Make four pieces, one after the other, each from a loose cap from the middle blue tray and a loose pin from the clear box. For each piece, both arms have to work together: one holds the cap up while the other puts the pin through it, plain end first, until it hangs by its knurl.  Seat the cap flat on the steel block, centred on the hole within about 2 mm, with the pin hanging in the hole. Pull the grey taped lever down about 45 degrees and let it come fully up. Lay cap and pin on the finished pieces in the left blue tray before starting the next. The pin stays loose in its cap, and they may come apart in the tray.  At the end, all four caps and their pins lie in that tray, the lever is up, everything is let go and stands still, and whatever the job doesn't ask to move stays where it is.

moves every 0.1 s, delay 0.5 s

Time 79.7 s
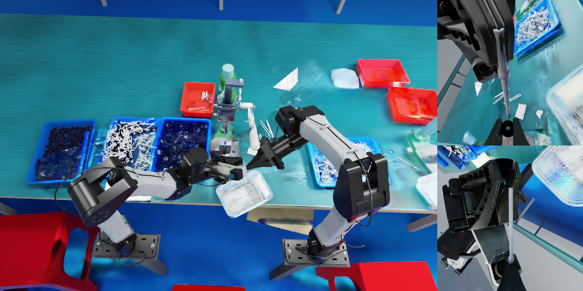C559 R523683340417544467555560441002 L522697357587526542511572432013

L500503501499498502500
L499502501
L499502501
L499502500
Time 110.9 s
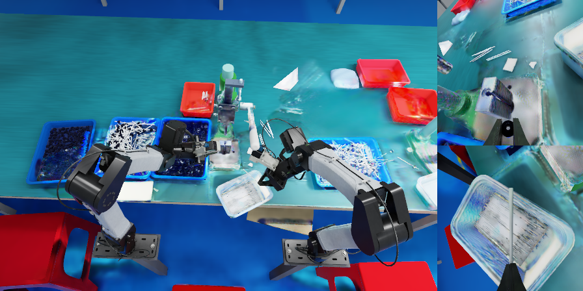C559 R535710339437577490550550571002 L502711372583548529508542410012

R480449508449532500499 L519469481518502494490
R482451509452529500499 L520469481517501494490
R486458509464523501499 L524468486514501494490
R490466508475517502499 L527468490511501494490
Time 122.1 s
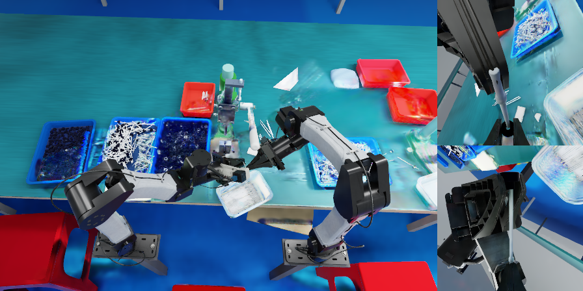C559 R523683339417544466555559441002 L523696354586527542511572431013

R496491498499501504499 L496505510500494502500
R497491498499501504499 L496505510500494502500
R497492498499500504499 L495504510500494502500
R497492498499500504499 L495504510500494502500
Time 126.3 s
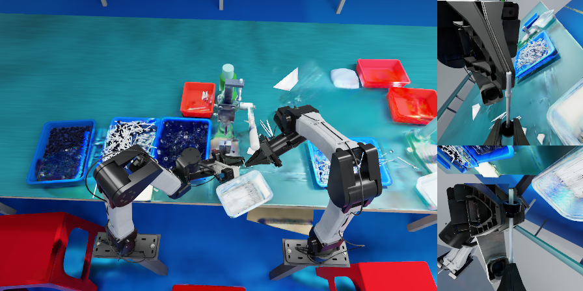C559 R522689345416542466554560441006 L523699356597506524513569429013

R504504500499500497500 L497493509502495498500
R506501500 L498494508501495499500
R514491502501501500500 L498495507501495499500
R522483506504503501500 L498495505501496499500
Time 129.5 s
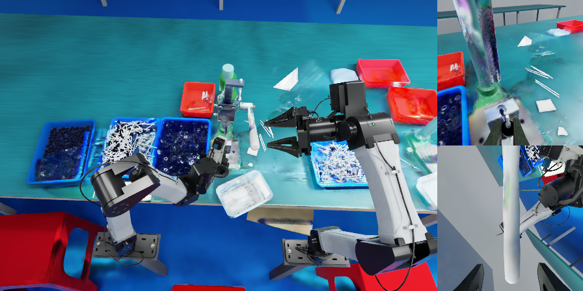C559 R530636339404527508520584450056 L507705374543523587589503455013

R496501500 L500500503499500500490
R491502500 L500500506
R482507500 L500501511497500501490
R475515501494501499500 L501503513496500502490
R471521502490503497500 L501502513497500501490
R470524505489504496500 L501502511
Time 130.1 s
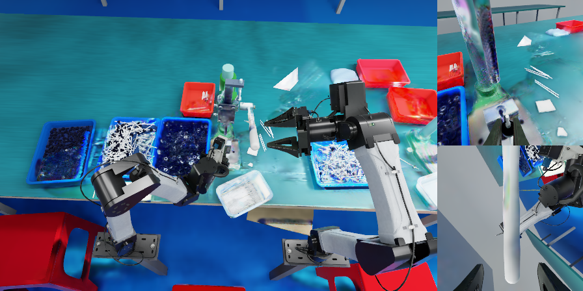C559 R529636339404527507520585451056 L507705374543523587589503455013

R476522506490505496500 L501505508
R483520507491506497500 L501508506
R491517507492505497500 L501508504
R497515506493504497500 L500508503
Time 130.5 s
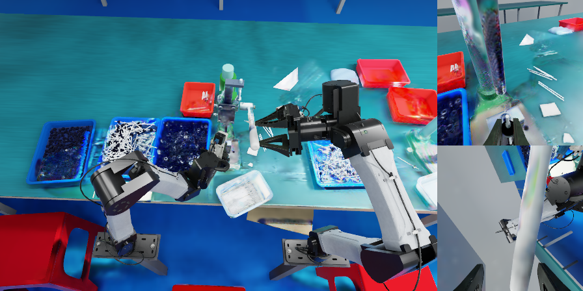C559 R521635338403524505519589458056 L508704379542526587589503455012

R499511505496503497500 L501505502
R499511504497502498500 L501503500
R499510504497502498500
R500510503497501498500
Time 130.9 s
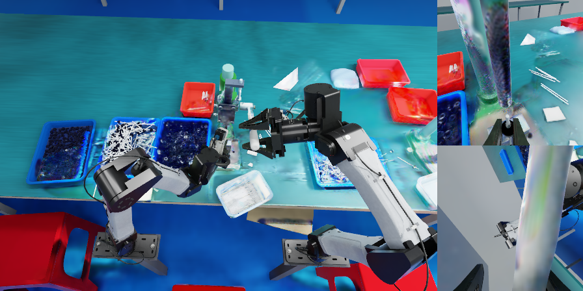C559 R514638339403525506519586453056 L508707381542527586589503455012

R500509503
R500507502
R500505502
R500503502
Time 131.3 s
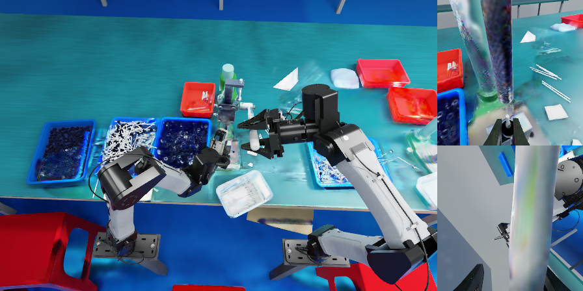C559 R514638339404526507519585451056 L508708382542527586589503455012

R500502502
R500502502
R500502501
hold
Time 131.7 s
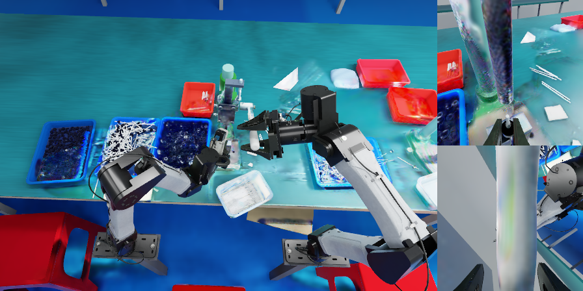C559 R514640339404527507520584450056 L508708382542527586589503455012

hold
hold
L500501500
hold
R500500500500500500462 L500503500
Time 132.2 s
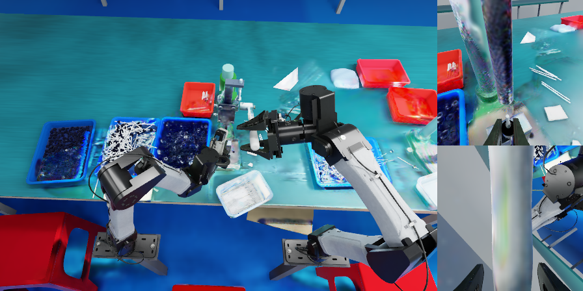C559 R514640340404527507520584449056 L508708382543527586589503455012

R500500500500500500462 L499504500
R500500500500500500482 L499505499
L499505499
L499505499
L499505499
R500500499 L498504499499500501539
R500501499501500500500 L499503499499500501539
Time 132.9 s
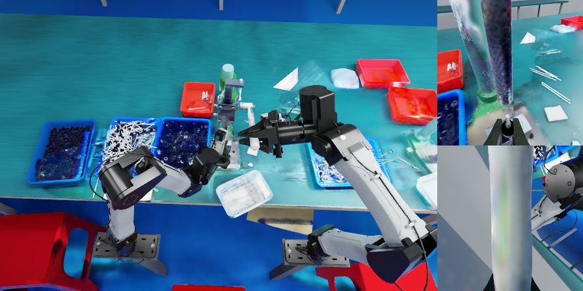C559 R514641340404527507520584450019 L508708382543526586589503455012

R500513495508500500500 L499503499499500501524
R500525491515500500500 L499503499
R500546487525501498500 L499503499
R500560486533502497500 L499503499
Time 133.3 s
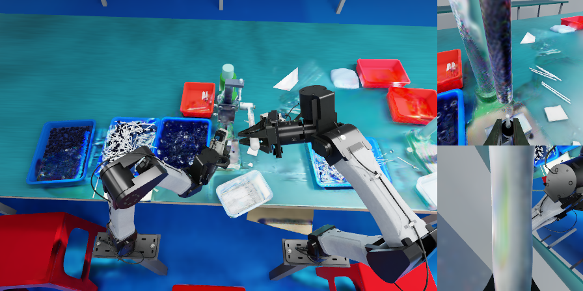C559 R514641340404527507520584450018 L508708382543526586589503455026

R501571492539502495500 L499503499
R502575498541502495500 L499502499
R502571505538502494500 L499502499
R503567509535502494500
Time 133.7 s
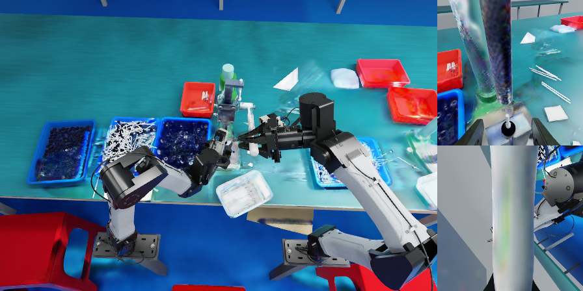C559 R513647337404524510519591463018 L508708382543526586589503455050

R503549508525502494500
R502536505516502494500
R502522503508501495500
R501515501503501496500
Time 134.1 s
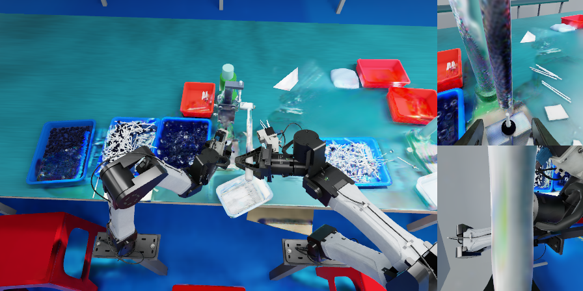C559 R513669336404519522521598506018 L508709382542527586589503455050

R500510500
R500509500
R500509500
R500509500
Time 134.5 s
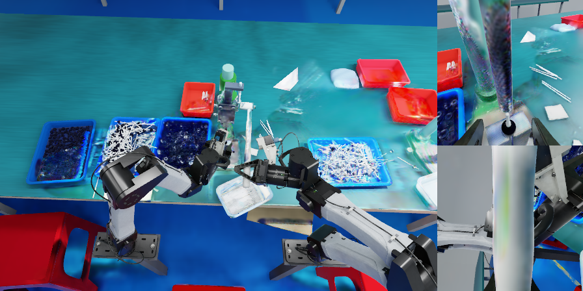C559 R513679338405517527525593528018 L508709382542527586589503455050

R500508500
R500507499
R500505499
R500504498
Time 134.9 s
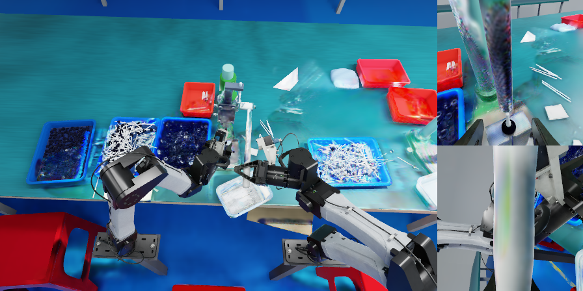C559 R513680338406518527526592529018 L508709382542527586589503455050

R500503498
R500503499
R500503499
R501502499
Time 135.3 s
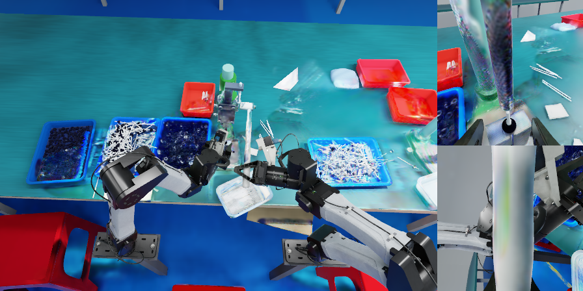C559 R514681338406519528527591530018 L508709382542528586589503455050

R501502499
R500502499
R500502499
R500502499
R500502499
hold
R500502499
R500493496493500501500
R500485494488500501500 L501500500
R500462491477499502500 L502500500500500500469
R499444490468499503500 L503500500500500500469
R499427495461500506500 L504502499500501500485
R498417500459502507500 L505503499
R499418510459502507500 L505503499
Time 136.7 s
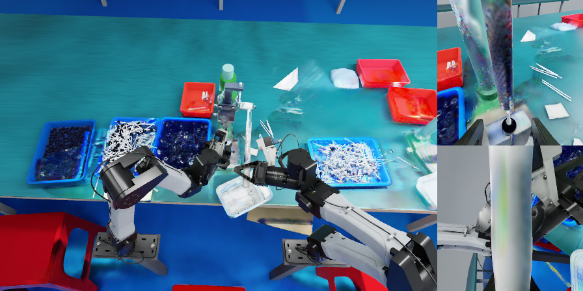C559 R514680338406521528528592526019 L508709382542528586589503455050

R499421518460503507500 L505503499
R499438518468503506540 L505503499499502501480
R499454518477503505540 L504503499499502501480
R504466511489502505520 L504502500500501501488
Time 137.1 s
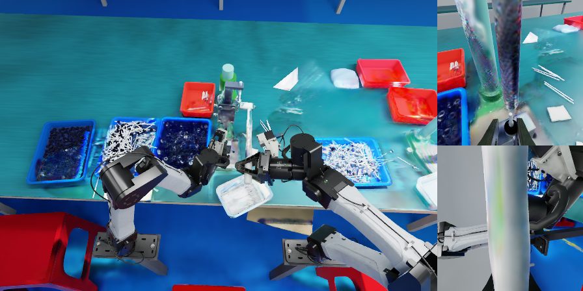C559 R514663334406529517528596490020 L507709382541527587590503457020

R511468505499501506500 L503502500500501501488
R525467503505500506500 L503502500500501501488
R538463502508500505500 L503502499
R542461501512499506500 L503499498
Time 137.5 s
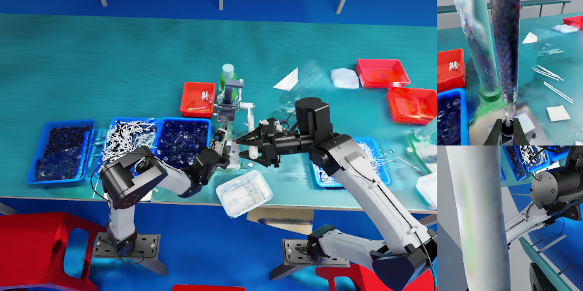C559 R513647338405532506525583450059 L507709382541527587590503456012

R539461501517497507500 L503497497
R525465501520496507500 L503495497
R513468503523495507500 L503493496
R505470501522495507500 L502493496
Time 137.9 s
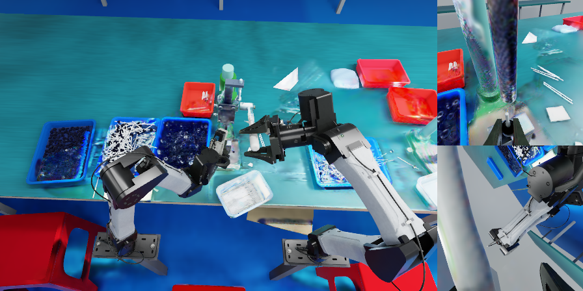C559 R520645339406533505523574437061 L508709382542526587590503456012

R503473500520497506500 L502491496
R502475500517498505500 L502491494
R502476500515499504500 L502491492
R502476500515499504500 L501491488
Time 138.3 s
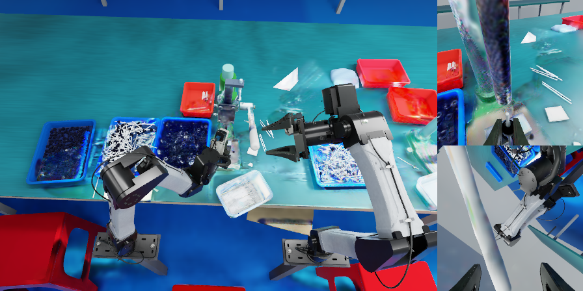C559 R530642339405532504522573435061 L508709382542527587590503456012

R502476500515499504500 L501490484
R501479500513499504500 L499487476
R501486498508499503500 L497483470
R501492497504499502500 L488479466501502497490
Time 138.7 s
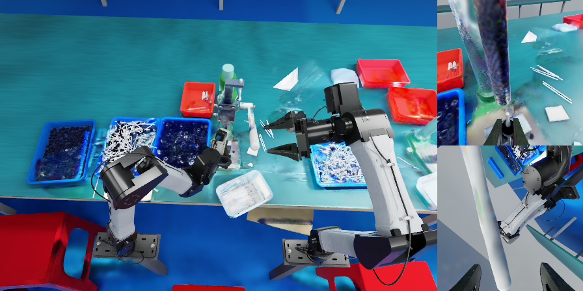C559 R530641339405531504522576439061 L508709382541528587590504456012

R501496498 L473474475502499496490
L452473487501496496490
L440475495499495496490
L427482508489492498490
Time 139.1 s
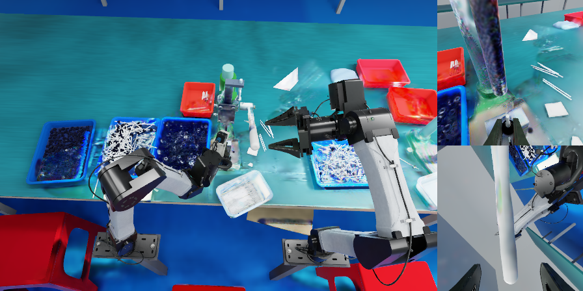C559 R531636339404528506520582447061 L509709376542530586589506454012

L422487516481490500490
L423488524472488500490
L430483531468487498490
L435476538468486497490
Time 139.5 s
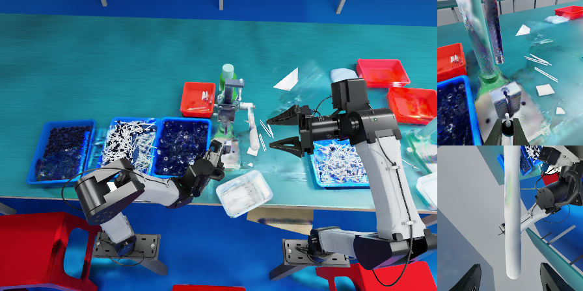C559 R531635339404526506520584449061 L494706370541537584589506454012

L436479539468487499490
L435488538467489502490
L433492539468490504490
L438498536476493504490
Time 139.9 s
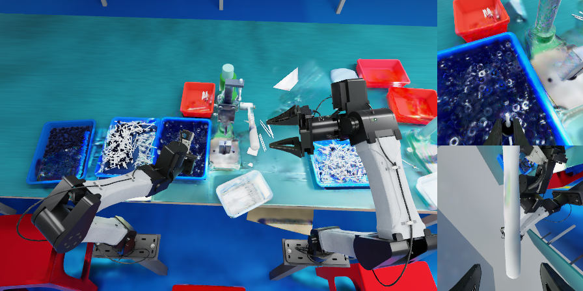C559 R531635339404526506520584449061 L467712375521571567594504467012

L443505532484496505490
L457513520494499504490
L467517513501501503490
L478512507504502503490
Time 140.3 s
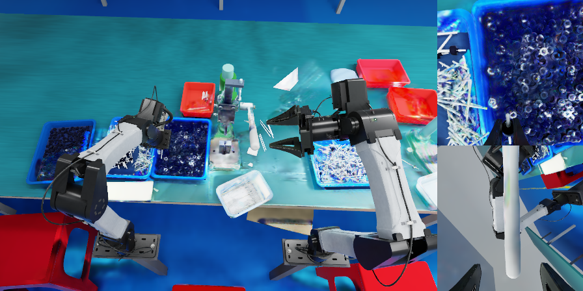C559 R531635339404527506520584449061 L445712384506597525599497486012

L484512501502501503490
L489509498
L490505498
L490501499
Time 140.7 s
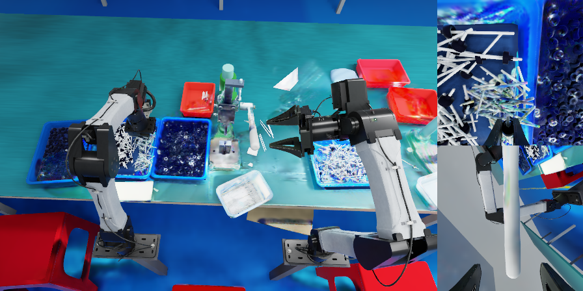C559 R531635339404527506520584449061 L431718393503600509600498491012

L489500500502500502490
L490499499
L490499499
L491499499
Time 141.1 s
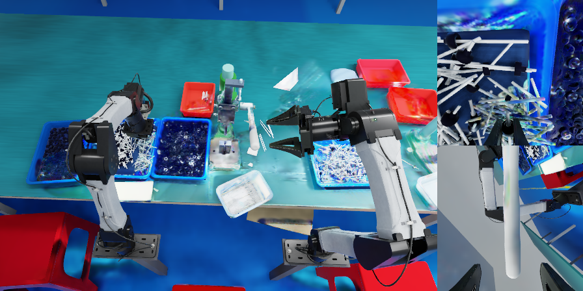C559 R531635339404527506520584449061 L430721393503600509599498490012

L493498499
L494498499
L497497499
L498497500
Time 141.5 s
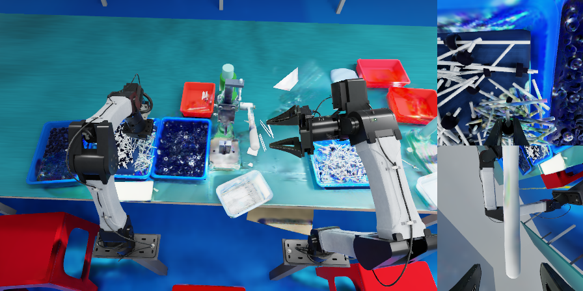C559 R531635339404527506520584449061 L429722393503600510599498490012

L500495501
L500495501
L500495502
L501495502
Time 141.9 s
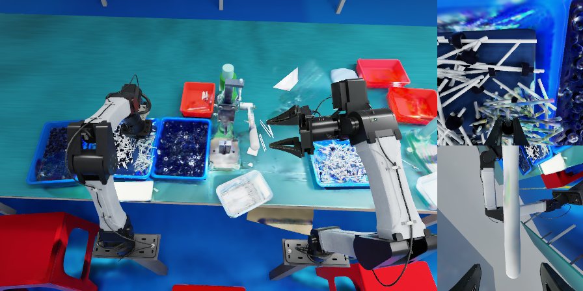C559 R531635339404527506520584449061 L428723393502600509599499489012

L501496502
L501497502
L501497502
L501498501
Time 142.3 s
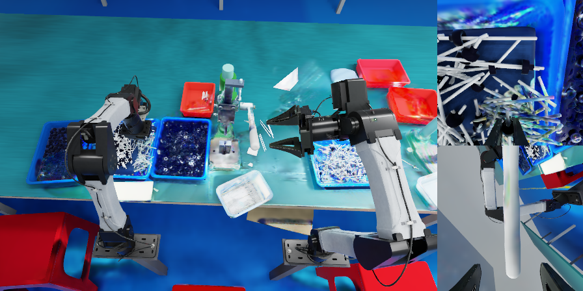C559 R531635339404527506520584449061 L427722393501600510599500490012

L501498501
L501498501
hold
hold
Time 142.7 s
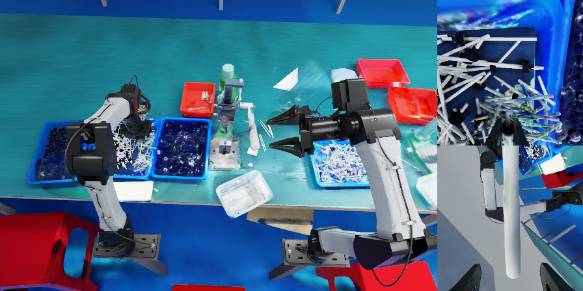C559 R531635339404527506520584449061 L427722393501599510599500490012

hold
L501499501500500500518
L501499501500500500518
L501499501500500500513
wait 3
L500495502
L500492501
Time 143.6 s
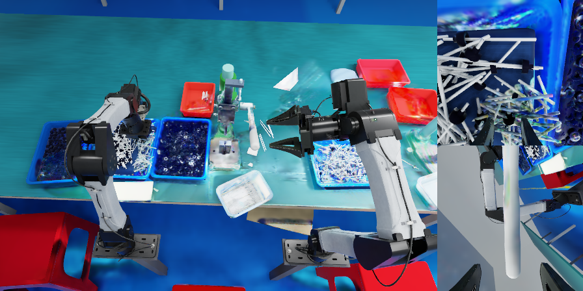C559 R531635339404527506520584449061 L427722393501599510599500490029

L500477499
L500463496
L500449493503500500500
L500444490504500500500
L500457490504500500500
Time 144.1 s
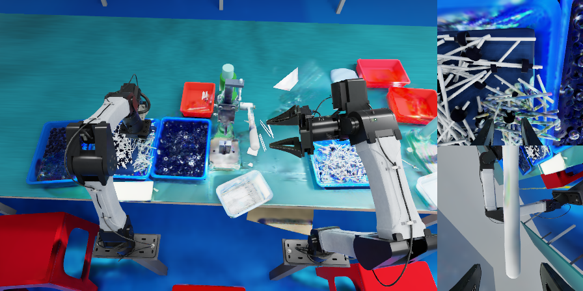C559 R531635339404527506520584449061 L427720393501599510599500490029

L500472493
L500490496
hold
hold
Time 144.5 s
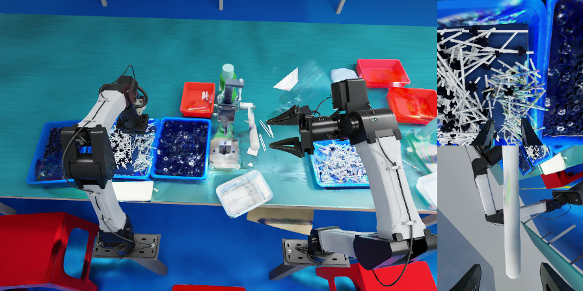C559 R531635339404527506520584449061 L427706389501600509599500490029

hold
hold
hold
hold
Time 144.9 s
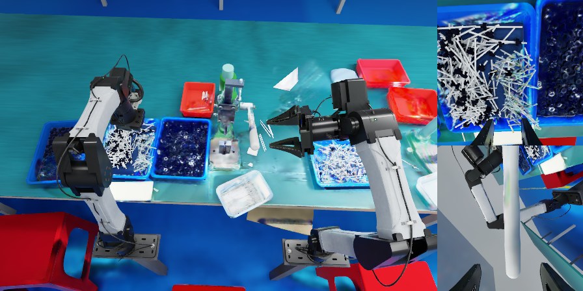C559 R531635339404527506520584449061 L427699387501599512599500490029

hold
hold
hold
hold
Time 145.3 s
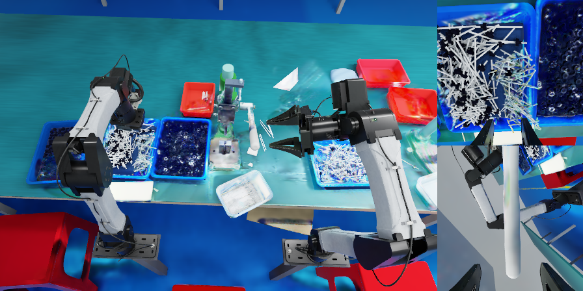C559 R531635339404527506520584449061 L427699387501599512599500490029

hold
hold
hold
hold
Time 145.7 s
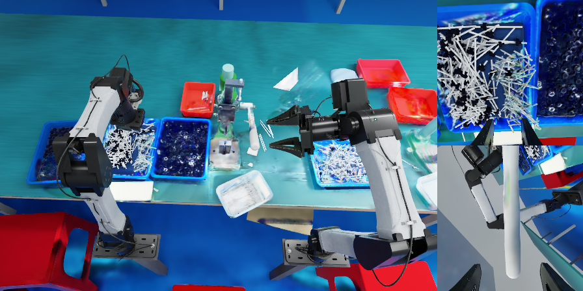C559 R531635339404527506520584449061 L427699387501599512599500490029

done
